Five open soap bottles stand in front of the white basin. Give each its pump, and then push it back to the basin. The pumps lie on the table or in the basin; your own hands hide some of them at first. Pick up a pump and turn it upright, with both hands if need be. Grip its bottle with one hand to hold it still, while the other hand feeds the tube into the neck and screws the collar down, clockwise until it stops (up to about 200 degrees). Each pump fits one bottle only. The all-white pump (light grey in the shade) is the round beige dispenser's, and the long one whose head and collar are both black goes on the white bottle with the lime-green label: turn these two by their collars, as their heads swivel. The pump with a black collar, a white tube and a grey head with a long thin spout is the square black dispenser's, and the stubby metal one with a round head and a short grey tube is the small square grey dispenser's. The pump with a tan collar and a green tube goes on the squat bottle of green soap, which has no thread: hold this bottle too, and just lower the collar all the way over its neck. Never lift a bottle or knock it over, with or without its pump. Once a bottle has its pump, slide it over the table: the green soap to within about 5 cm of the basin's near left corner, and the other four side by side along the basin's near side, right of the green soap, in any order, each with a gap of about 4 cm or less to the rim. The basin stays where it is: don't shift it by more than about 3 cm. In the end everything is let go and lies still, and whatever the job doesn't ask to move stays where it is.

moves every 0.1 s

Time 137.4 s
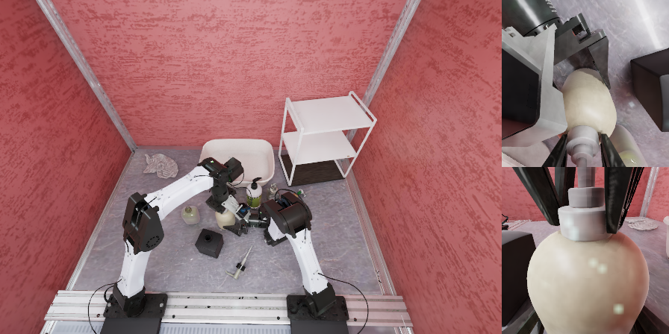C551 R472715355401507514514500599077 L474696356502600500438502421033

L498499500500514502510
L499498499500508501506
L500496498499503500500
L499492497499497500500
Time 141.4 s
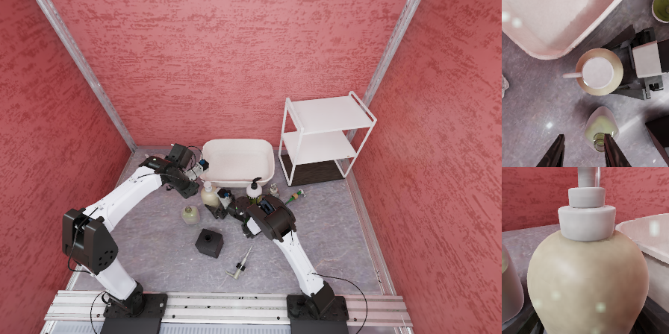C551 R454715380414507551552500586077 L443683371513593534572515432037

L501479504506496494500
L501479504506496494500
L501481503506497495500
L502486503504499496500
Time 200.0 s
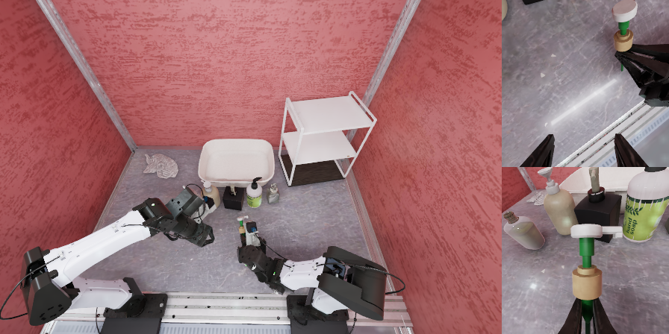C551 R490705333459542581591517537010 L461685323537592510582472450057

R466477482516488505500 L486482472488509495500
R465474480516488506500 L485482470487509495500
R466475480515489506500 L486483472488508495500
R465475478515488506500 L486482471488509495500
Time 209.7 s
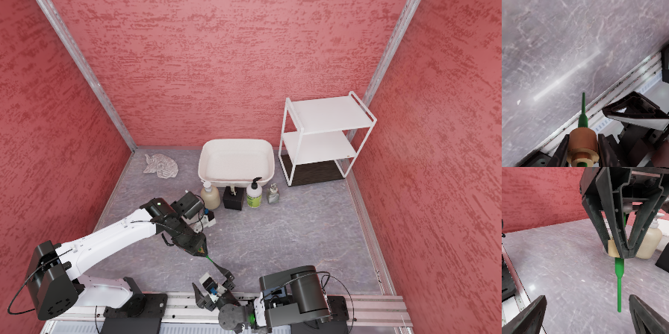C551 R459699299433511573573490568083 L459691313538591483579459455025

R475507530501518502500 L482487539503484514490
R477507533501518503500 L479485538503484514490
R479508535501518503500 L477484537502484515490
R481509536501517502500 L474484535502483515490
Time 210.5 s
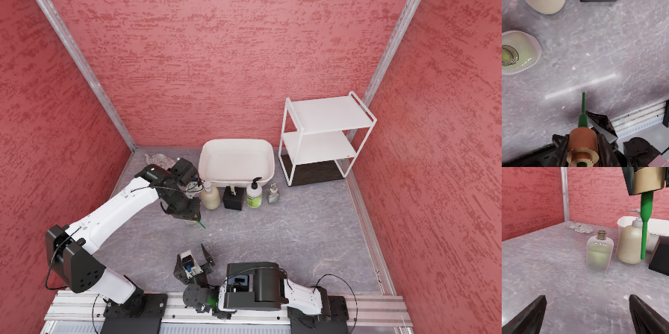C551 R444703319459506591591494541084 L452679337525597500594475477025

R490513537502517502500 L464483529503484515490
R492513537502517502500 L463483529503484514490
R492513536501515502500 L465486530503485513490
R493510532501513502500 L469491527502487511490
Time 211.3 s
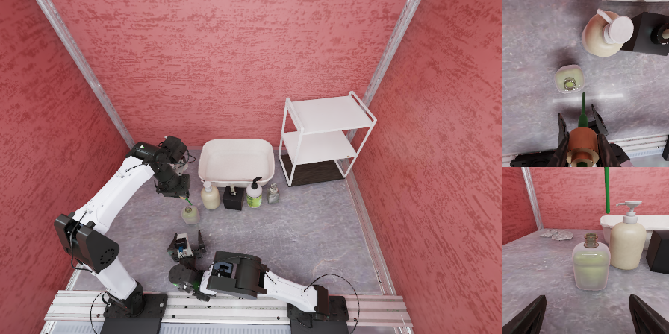C551 R437708337483501599599501517084 L440670355513599511599488497025

R499507510500504499500 L485498508501494506490
R500506510500503498500 L487503503500495506490
R501507510 L489505500499496506490
R501507512 L489508499499496506490
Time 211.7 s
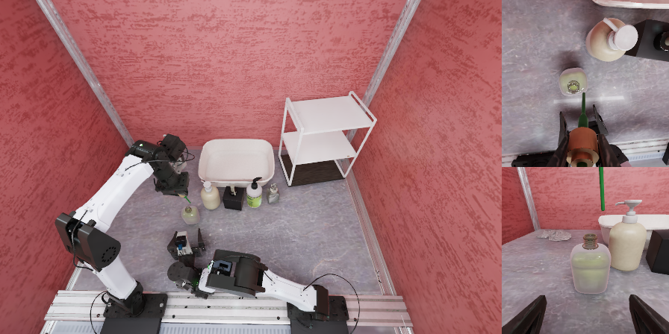C551 R437708340485501599599501515084 L438670357511599512599489499026

R500508513 L489510497498496506490
R499507513500502499500 L489512496497496506490
R498507511 L490509498499497505490
R498507507 L491506500500497504490
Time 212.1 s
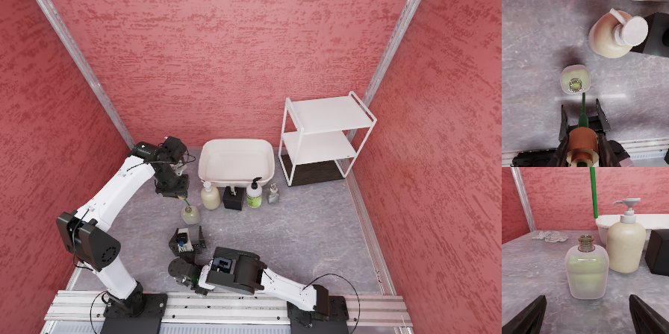C551 R438709343488501599599502512084 L438672356509599510600491499026

R498506505 L491504500500497504490
R498506503 L491502501501497504490
R498506503 L491502500501497504490
R498506503 L491502500501497504490
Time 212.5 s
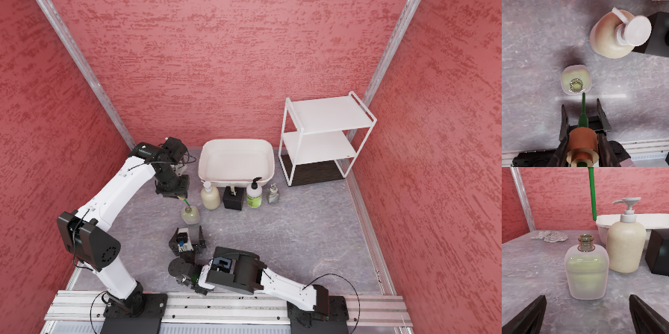C551 R437710343488501599599502512084 L437673356508599509600492500026

R498505503 L492501500501497504490
R499503503 L494499501501497503490
L496498500
L498498500
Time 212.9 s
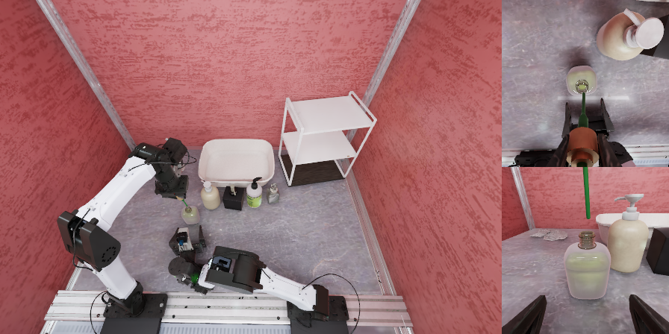C551 R437711344488501599599500512084 L436674356505599510600495502026

L499498499
L500498499
L500498499
L500498499
L500498499
L500498499
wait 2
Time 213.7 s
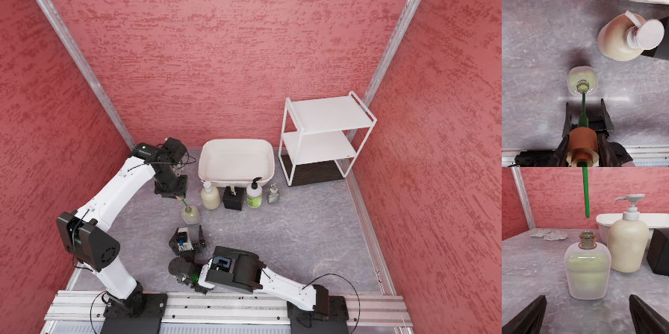C551 R437711344488501599599500512084 L436673356505599511600495503026

hold
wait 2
R502499500500494500500
R504499500500487500500
R503501511500489500500
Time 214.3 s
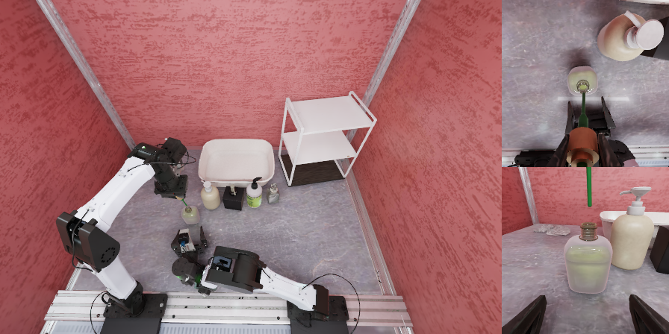C551 R438714344482503598598497518084 L435673356505599511600495503026

R497494522501493503500
R492486522501496505500
R492488520501497505500
R493495514501498503500
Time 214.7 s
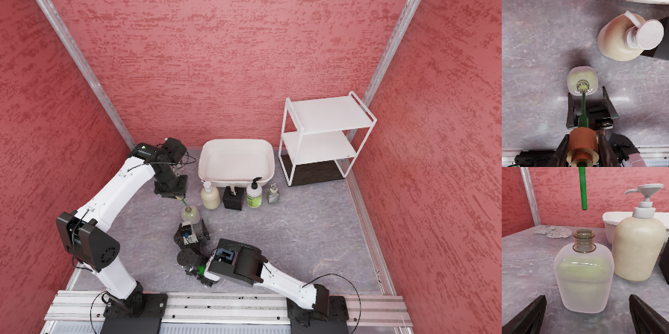C551 R438713351479502598598499521084 L435673356505599511600495503026

R493498512
R495501511
R498503510
R498502509
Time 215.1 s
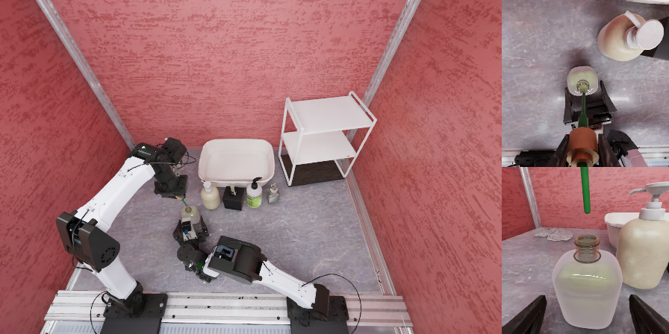C551 R436713355478501598598500521084 L435673356505599511600495503026

R498502509
R498501507
R499501506
R499501506
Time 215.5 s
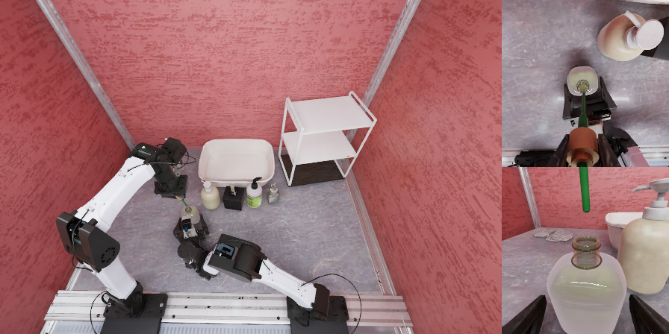C551 R436713357478501598598500522084 L435673356505599511600495503026

R499501504
R499501503
hold
hold
hold
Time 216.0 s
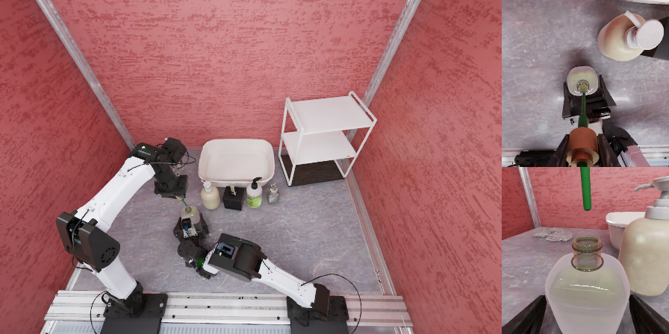C551 R435714358478502598598500522084 L435673356505599511600495503026

R500500501500500501460
R500500501500500501460
R500500501500500501460
R501500501500501501460
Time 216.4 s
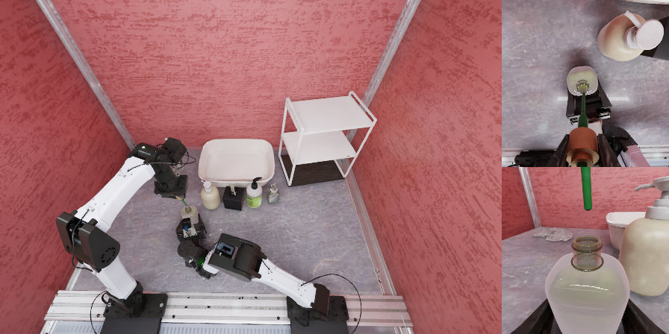C551 R435714358478502598598500522064 L435673356505599511600495503026

R501500501500501501460
R501500501500500500460
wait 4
L500504501498496500490
R501500500 L500508502497492500490
L500509502497492500490
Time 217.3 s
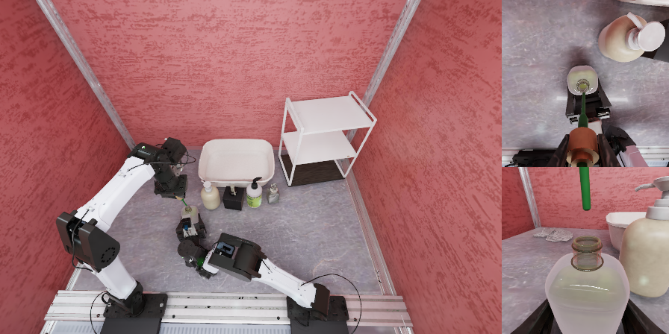C551 R435714358478501598598500522064 L435673356505599511600495506026

L501511503496494501490
L501514503496496502490
L502515503495497502490
L502516503495498502490
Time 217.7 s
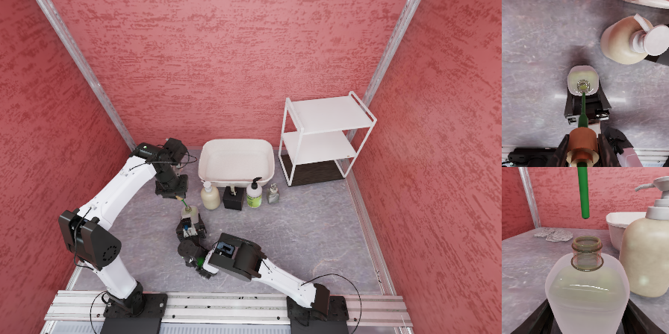C551 R435714358478501598598500522064 L435675357504599509599495509026

L502517503495499502490
L502515503496499501490
L502513502496499501490
L502511501497499501490
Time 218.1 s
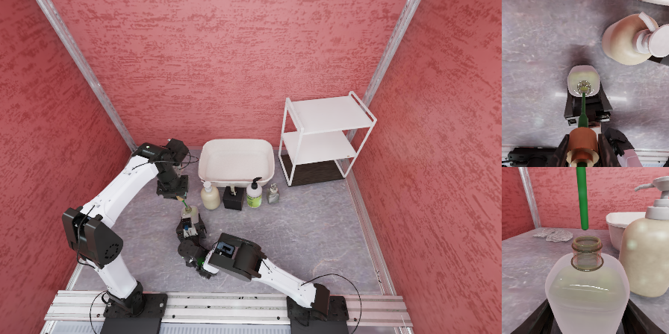C551 R435714358478501598598501522064 L435676357503600507599496510026

L501511501497499501490
L501510501497499501490
L501510501497500501490
L501510501497500501490
L501507500
L500504500
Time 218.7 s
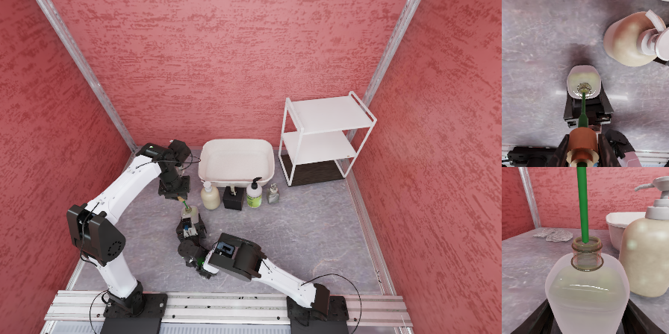C551 R435714358478501598598501522064 L436678358503600505599497510026

L500501499
hold
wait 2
L503513505499500501490
L506524512498500501490
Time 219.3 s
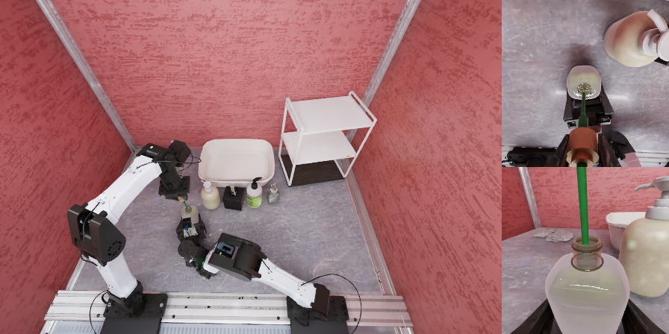C551 R435714358478501598598501522064 L436680358502600504599497511026

L508532516500500500490
L508534518504500498490
L504530510511500495490
L502525505517500493490
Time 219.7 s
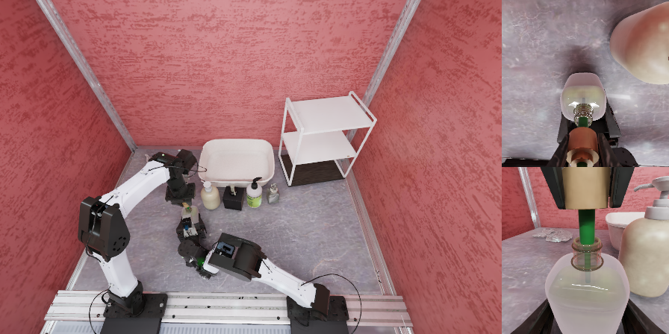C551 R436714358478501598598500522064 L436695359501600502599499511026

L501513500520499492490
L501498500522498491490
L501498501515495494490
L501500501507493496490
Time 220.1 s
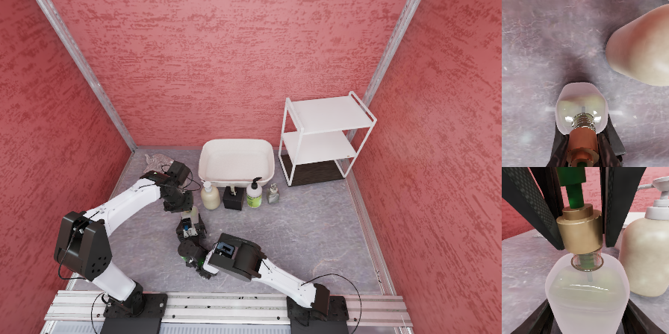C551 R435714358478501598598500522064 L436698357509598519599489512026

L500502499500491498490
L498503497496490500490
L499502498491489502490
L500502500486489504490
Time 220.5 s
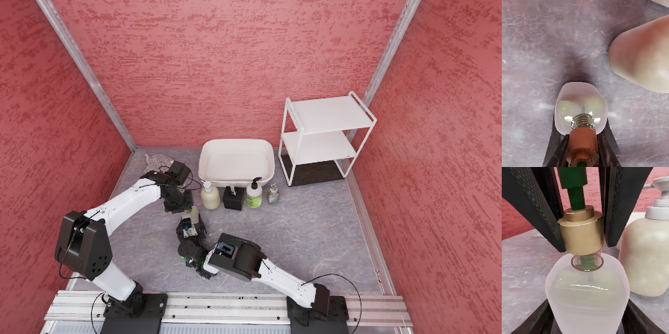C551 R435714358478501598598500522064 L436698358508598517597488522026

L502503505484489505490
L501503505486490505490
L501498505491492504490
L501495504497493502490
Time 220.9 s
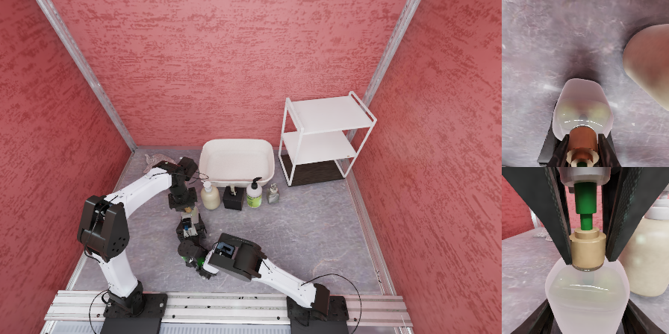C551 R436714358478501598598500522064 L436701359502600501595498532026

L500497502500493501490
L500498503502494500490
L500500503502496500490
L500503502
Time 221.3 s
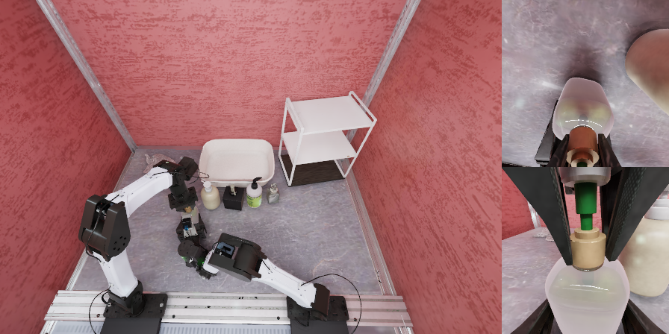C551 R436714358478501598598500522064 L436701359501600500593499537026

L499504501
L499504501
L500504501
L499504501
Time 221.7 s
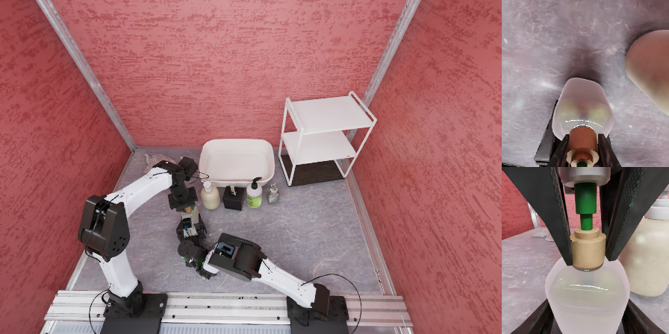C551 R436714358478501598598500522064 L436701359502600501593498537026

L499504501
L500503501
L500503501
L499503501
L499503501
L499503501
L499503501
L500503501
L499503501
L499503500
R500499500 L500502501500500500514
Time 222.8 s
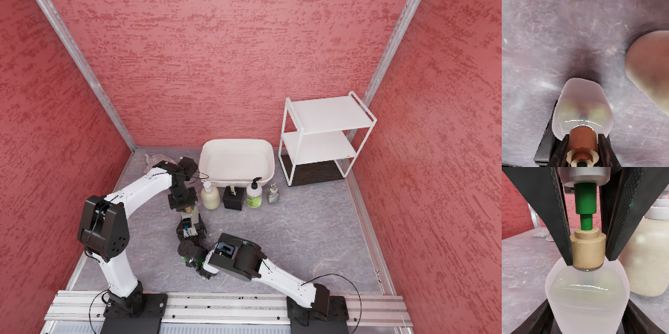C551 R436714358478501598598500522064 L437701359502600502593498537027

L501500501500500500513
L501499501500500500509
hold
L497493496498501501500
L496487492496501502500
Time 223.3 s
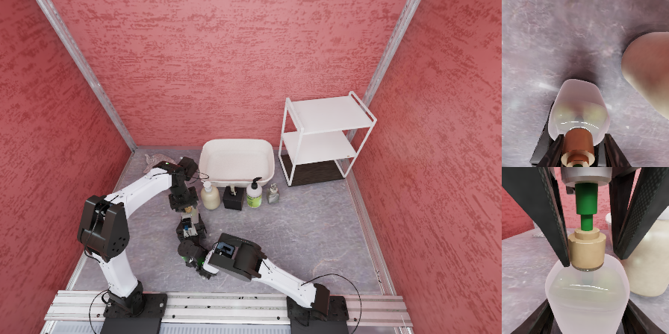C551 R436714358478502598598500522064 L437702359503600502593496538037

L495475491496501502505
L495463491496501502505
R500500504500502500490 L498453500500502501517
R501501507500504499490 L499449506504503501515
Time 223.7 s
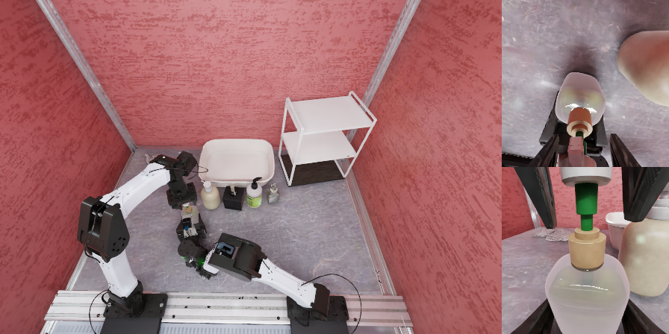C551 R436714358478502598598500522064 L437693360503600502593496538052

R501502509500505499490 L498458505504504501508
R501502516500508498490 L485465505508506503500
R501503524500511499490 L472468506512508505500
R502503523500510500490 L472471506512507504500
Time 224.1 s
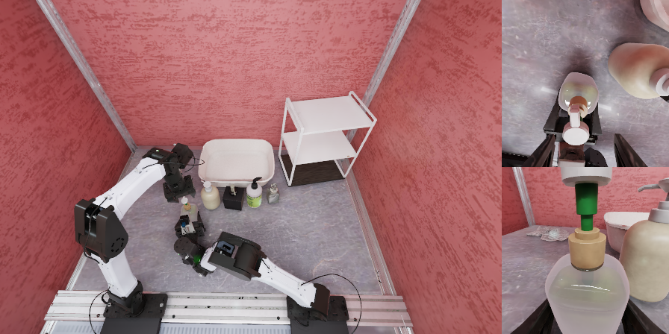C551 R434713362483503599599497517064 L435685362503600508594495534056

R503503528501513501490 L468468509517508504500
R503504531501515501490 L467470512521510505500
R501504537501517501490 L462473515523511506500
R503504540501518501490 L460472519526511507500
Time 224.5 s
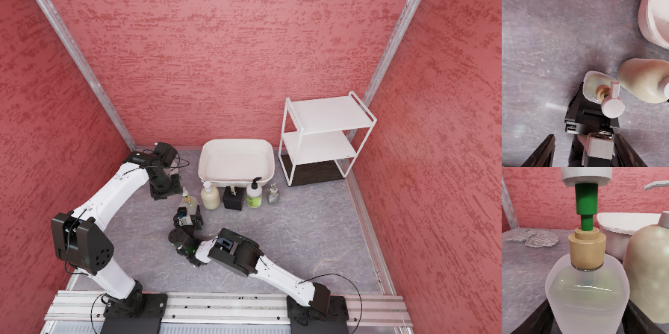C551 R433713371495503600600497505064 L424681364501597523596493528056

R505504540501518501490 L462470523528511507500
R504503539501518501490 L464470523528512508500
R504503535501516502490 L465468524529512508500
R503502530502515503490 L465467524529512509500
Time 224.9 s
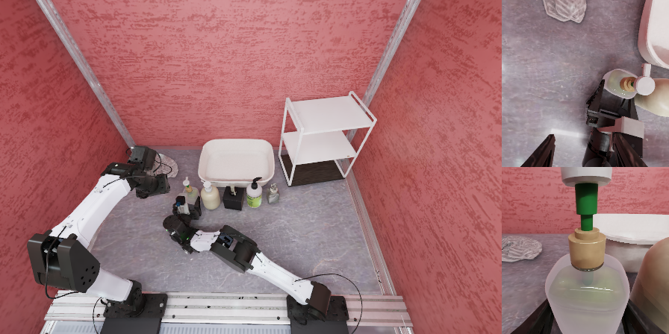C551 R432713384510503599599497490064 L412678367499590543598492520056

R505502519502511503490 L477470521523510507500
R505501512502508503490 L481469520522510507500
R505501508502506503490 L484470519521510506500
R504500508502506505490 L481473515520509506500
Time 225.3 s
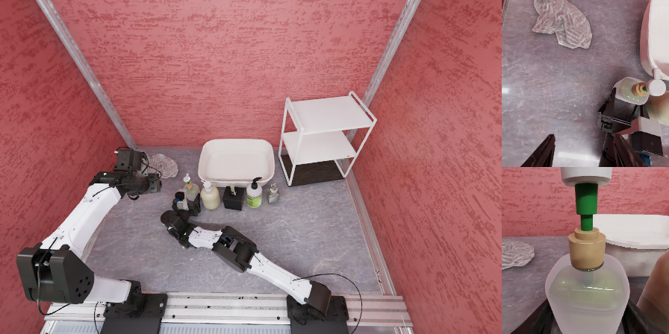C551 R432713387516503599599496484064 L406675371497584555599495513056

R504500507503505505490 L487472513517507504500
R505500506502504505490 L491473511516506504500
R505500504503504505490 L493475509514505503500
R505500504503503504490 L491478506512504503500
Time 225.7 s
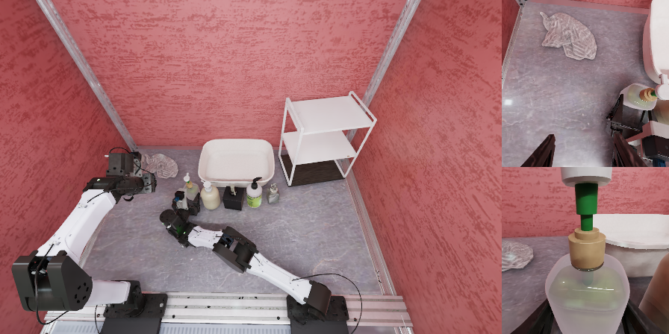C551 R432713388517503598598497483064 L400674372496578562599497510056

R505500504503503504490 L491477506512504503500
R505500504503503504490 L492478506512504503500
R505500503502503504490 L493479505512504503500
R504499503502502502490 L493478505511504503500
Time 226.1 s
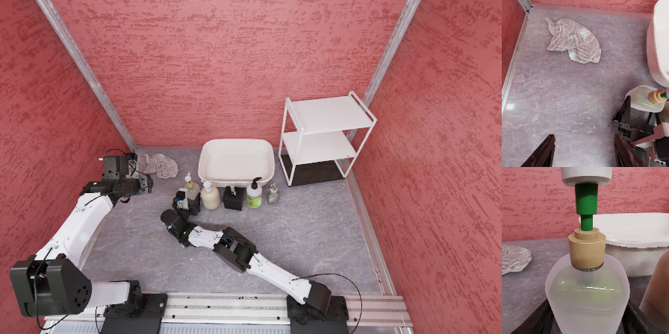C551 R433714389519502598598500481064 L397674372495576565600499510056

R503499502 L495477506511503502500
L498477506510503502500
L500478505509503502500
L501479505508503502500
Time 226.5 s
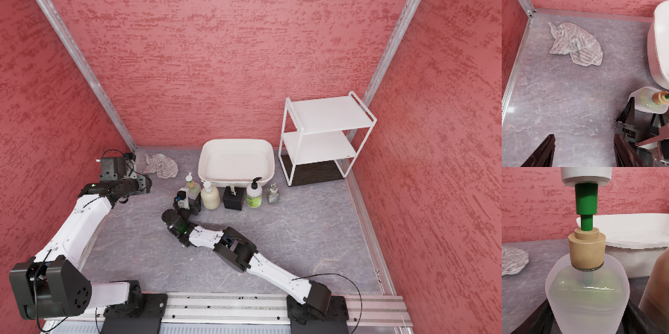C551 R433714389520501598598500480064 L396674372494574567600499509056

L501479504508503501500
L501479504508503501500
L501481504507502501500
L500487503504502501500
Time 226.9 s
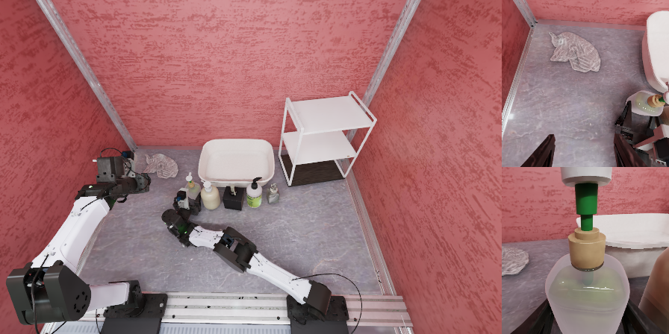C551 R433714389520501598598500480064 L396670373495570571600499507056

L500493503
L500496502
L500496502
L500497502
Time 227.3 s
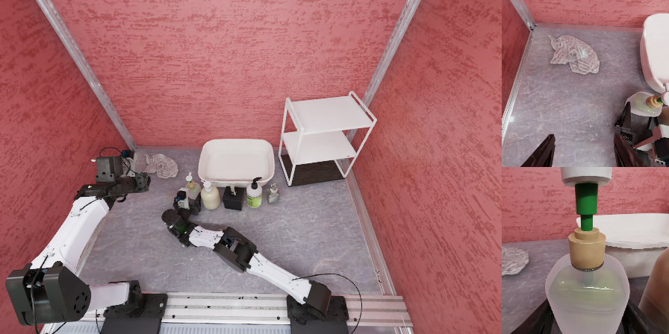C551 R433714389520501598598500480064 L396669373496569572600500506056

L500498501
hold
L500502500
L500503500
